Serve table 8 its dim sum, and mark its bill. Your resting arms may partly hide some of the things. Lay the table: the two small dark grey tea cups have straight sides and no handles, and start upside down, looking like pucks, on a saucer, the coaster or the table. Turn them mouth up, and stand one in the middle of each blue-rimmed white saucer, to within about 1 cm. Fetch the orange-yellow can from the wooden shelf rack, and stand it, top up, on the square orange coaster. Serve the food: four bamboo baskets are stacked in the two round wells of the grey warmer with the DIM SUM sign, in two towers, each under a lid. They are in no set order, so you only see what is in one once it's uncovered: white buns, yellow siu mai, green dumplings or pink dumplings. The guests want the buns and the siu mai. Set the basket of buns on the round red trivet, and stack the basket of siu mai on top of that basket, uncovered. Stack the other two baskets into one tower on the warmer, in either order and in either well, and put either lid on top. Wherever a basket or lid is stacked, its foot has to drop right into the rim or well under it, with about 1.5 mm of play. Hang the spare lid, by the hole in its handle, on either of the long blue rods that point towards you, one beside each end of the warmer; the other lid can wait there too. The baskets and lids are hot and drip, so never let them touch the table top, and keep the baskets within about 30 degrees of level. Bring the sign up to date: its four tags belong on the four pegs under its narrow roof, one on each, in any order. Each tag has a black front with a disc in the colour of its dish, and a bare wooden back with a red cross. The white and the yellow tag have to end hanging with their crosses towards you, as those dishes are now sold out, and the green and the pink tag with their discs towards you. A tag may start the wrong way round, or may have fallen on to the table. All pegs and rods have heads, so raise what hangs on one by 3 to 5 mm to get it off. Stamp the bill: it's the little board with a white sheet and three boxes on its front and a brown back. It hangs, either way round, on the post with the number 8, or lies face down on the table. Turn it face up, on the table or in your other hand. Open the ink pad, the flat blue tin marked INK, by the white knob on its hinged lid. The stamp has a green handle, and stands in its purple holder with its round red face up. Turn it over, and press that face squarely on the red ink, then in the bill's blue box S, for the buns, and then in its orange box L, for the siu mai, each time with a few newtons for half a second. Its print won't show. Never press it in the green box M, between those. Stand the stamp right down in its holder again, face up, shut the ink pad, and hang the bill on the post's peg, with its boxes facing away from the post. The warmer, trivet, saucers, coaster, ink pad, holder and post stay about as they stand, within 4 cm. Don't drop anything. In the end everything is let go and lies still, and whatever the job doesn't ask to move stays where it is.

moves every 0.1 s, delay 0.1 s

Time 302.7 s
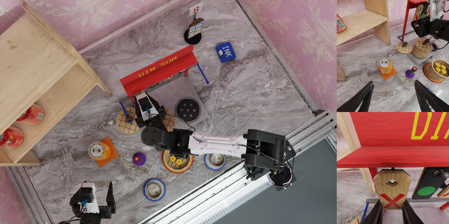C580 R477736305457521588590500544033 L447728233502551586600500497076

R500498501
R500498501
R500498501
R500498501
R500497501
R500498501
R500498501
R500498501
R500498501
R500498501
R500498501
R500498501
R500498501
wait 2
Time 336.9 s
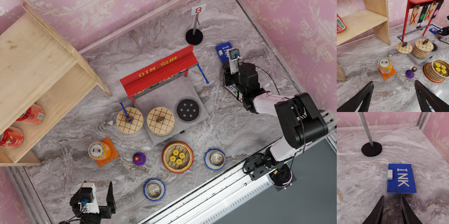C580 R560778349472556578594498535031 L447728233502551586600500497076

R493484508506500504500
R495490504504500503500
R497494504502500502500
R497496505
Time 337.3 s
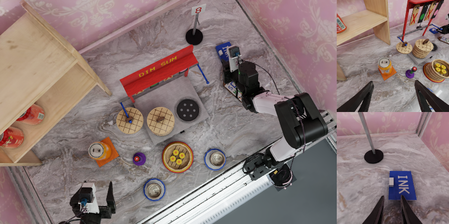C580 R559775351471552580594499535031 L447728233502551586600500497076

R497497504
R498498503
R498499501
R498498501
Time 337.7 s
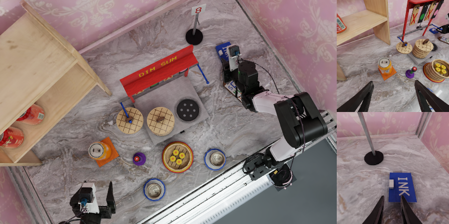C580 R559774352471551581594499535031 L447728233502551586600500497076

R498498501
R498498501
R498498501
R498499501
R498498501
R498499501
R498499501
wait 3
R495503510
R490508520502500501500
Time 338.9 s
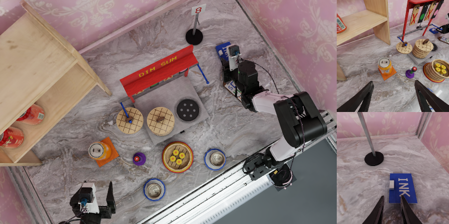C580 R558774353470551581594499535031 L447728233502551586600500497076

R488510522501499501500
R489510517501498502500
R493505512
R495502510
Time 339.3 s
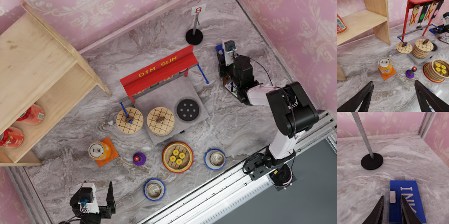C580 R555778359470550581594500535031 L447728233502551586600500497076

R499501506501500500500
R502500504500501499500
R503501501500502499476
R504503500499501499476
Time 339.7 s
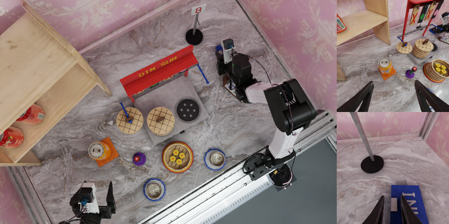C580 R554778361469549581593500536019 L447728233502551586600500497076

R506495499495500509488
R507486500492499518500
R507482499488498527500
R508481499486499531500
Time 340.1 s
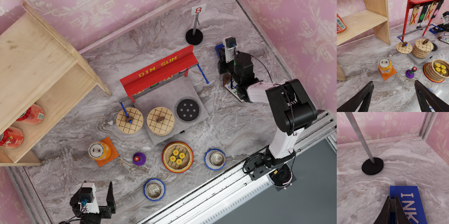C580 R555776361463548579593513536010 L447728233502551586600500497076

R508484500486499533504
R509487501486498533500
R510488501486498534500
R511488501485498534500
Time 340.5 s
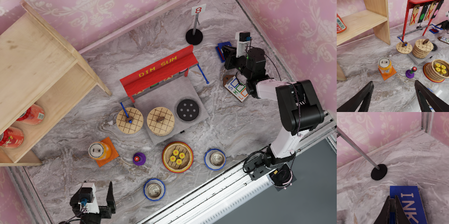C580 R558772363448543574583546531010 L447728233502551586600500497076

R510489501486498534500
R511490501486498534500
R511491501486497534500
R511492501486497534500
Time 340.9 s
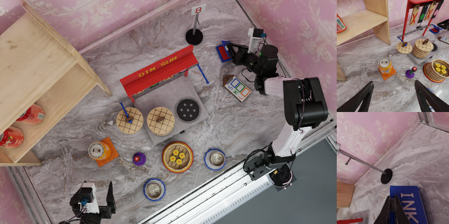C580 R563769364436533569563575523010 L447728233502551586600500497076

R508494500489497528500
R505496499491497521500
R501497497495497513500
R499498496497497507500
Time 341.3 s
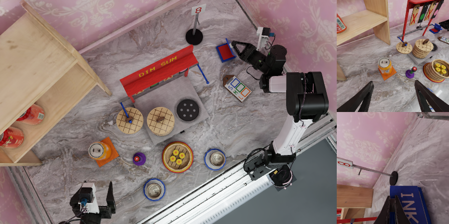C580 R566769366430523567543589515010 L447728233502551586600500497076

R498498496498498504515
R498499496498498502515
R498499496499498501511
R500500497
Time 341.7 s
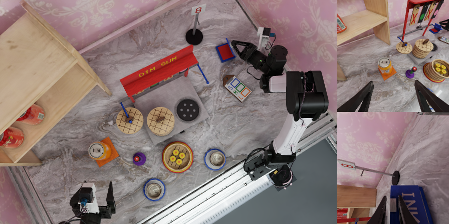C580 R566768365428522566540590514023 L447728233502551586600500497076

R500500497
R500500498
R500500498
R500500498
R500500498
R500500498
R500500498
hold
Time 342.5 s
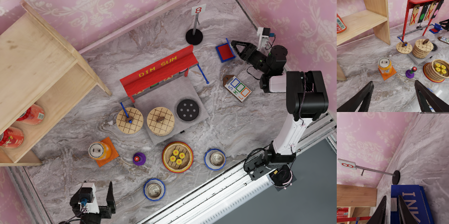C580 R565768365428521566540591514023 L447728233502551586600500497076

hold
hold
hold
hold
hold
